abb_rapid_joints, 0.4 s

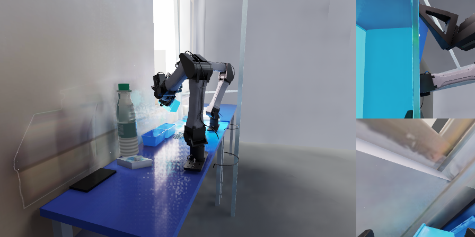R joints 40 66 71 -45 31 80, 297 -165 296, 82 4 -57, -45 -57 -69, 92. L joints -41 85 52 14 53 -47, 219 -50 238, -9 -97 -21, -48 -14 86, 3. Camera -152 1117 350, 27 -94 -19, -96 -28 0
T_ROB_R: MoveAbsJ [40.1,65.6,71.1,-45.5,30.9,80.3], vmax, fine, tool0;
T_ROB_R: g_MoveTo 91.9;
T_ROB_L: MoveAbsJ [-40.5,85.1,51.8,14.5,53.5,-46.7], vmax, fine, tool0;
T_ROB_L: g_MoveTo 3.3;

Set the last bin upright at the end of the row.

T_ROB_R: MoveAbsJ [23.3,67.1,81.7,-63.4,19.0,63.1], vmax, fine, tool0;
T_ROB_R: g_MoveTo 92.0;
T_ROB_L: MoveAbsJ [-45.4,93.7,63.1,-1.1,48.4,-26.9], vmax, fine, tool0;
T_ROB_L: g_MoveTo 0.0;
